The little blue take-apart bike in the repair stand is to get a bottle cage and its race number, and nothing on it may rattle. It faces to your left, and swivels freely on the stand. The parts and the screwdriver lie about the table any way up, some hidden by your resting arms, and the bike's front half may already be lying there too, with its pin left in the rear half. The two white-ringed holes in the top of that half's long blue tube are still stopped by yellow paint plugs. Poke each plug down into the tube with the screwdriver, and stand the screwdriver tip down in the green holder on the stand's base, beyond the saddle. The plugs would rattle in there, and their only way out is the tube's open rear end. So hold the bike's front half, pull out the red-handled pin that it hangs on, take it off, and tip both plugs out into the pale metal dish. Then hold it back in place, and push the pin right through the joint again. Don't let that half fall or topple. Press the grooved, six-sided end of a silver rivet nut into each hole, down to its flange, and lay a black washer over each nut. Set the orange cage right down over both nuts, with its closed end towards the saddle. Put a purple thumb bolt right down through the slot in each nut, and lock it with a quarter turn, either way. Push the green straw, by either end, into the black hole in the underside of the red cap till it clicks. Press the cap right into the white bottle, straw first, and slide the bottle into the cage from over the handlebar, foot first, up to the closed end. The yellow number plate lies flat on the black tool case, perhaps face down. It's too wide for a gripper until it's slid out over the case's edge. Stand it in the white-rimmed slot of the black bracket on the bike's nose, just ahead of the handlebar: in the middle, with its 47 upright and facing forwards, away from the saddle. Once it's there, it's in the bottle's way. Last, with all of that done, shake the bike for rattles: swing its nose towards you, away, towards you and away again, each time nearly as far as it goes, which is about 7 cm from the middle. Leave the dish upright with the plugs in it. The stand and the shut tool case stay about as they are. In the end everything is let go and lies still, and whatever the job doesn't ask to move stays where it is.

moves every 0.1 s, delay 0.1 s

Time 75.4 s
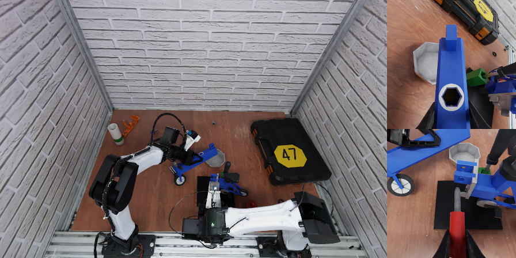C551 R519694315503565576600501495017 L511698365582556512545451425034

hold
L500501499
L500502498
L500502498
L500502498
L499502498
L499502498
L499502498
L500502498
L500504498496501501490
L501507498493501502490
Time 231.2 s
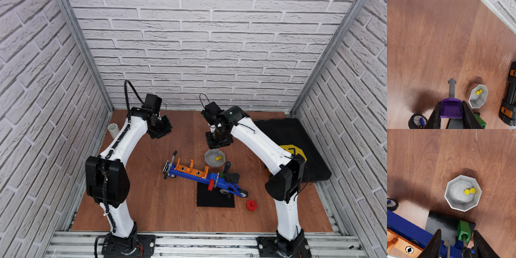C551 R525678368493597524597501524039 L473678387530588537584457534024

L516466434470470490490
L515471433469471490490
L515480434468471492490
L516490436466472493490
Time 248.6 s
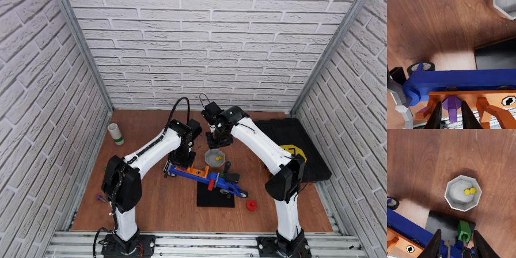C551 R525678368493597524597501524039 L490692349502600498595497468023

L499496499
L499497499
L499498499
hold
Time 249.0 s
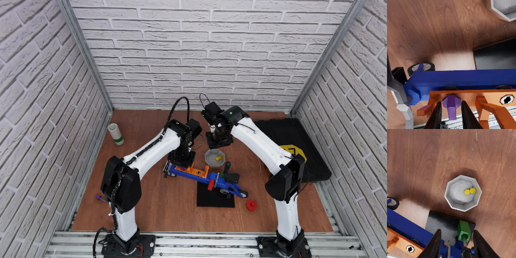C551 R525678368493597524597501524039 L490691349503600499595497468023

hold
hold
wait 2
L500499500500499501477
L500499500500499501477
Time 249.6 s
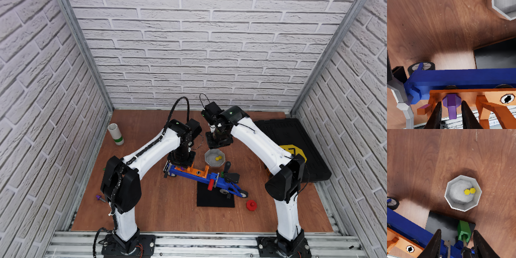C551 R525678368493597524597501524039 L490691349502600498595497468008

L500499500500500500492
L500499501500500500493
L500499501500500500493
hold
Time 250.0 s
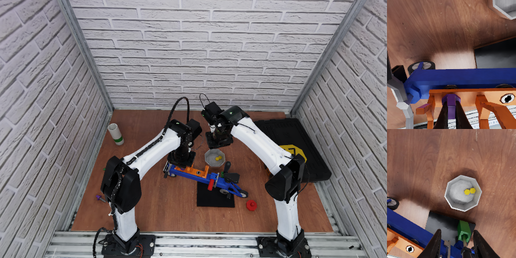C551 R525678368493597524597501524039 L490691349502600498595497468008

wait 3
L500503501
L501506501
L501506501
L501506501
L500506501500494500493
L501506501500487500493
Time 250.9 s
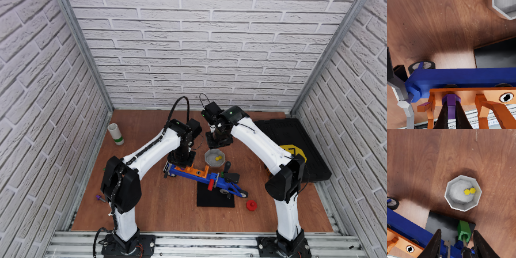C551 R525678368493597524597501524039 L490691349502600498595497469008

L501505500499482500493
L500505500499479500493
L500505500499478500493
L500505500499477500493
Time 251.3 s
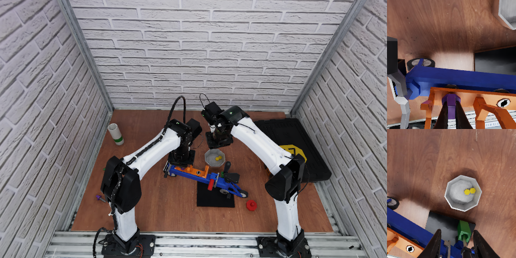C551 R525678368493597524597501524039 L490691349503600498599497486008

L500505500499483501493
L501505501500488500493
L502505504501491500493
L502505505501492499493
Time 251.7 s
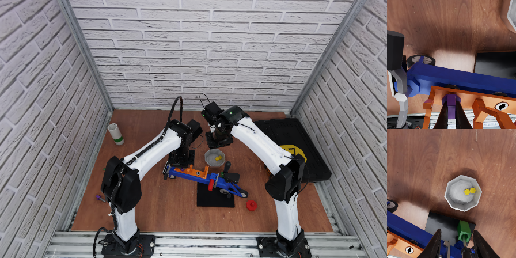C551 R525678368493597524597501524039 L489691347501600497600499494008

L503505506502493499493
L503505506502493499493
L502505505502494499493
L502505505502495499493
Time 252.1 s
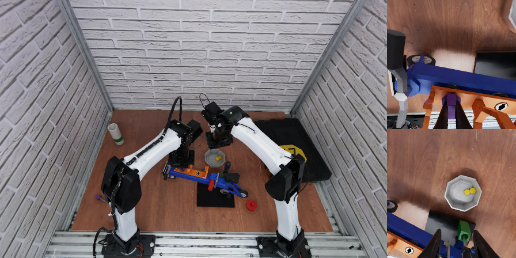C551 R525678368493597524597501524039 L489691347501600496600499496008

L502505506502496499493
L503504507502497499493
L503504508502497499493
L503504508
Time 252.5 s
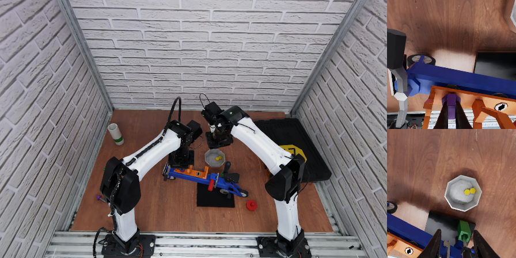C551 R525678368493597524597501524039 L489691346501600496600499498008

L503504508
L503504508502494499493
L503504508502490499493
L503504508502483499493
L502504508502477499493
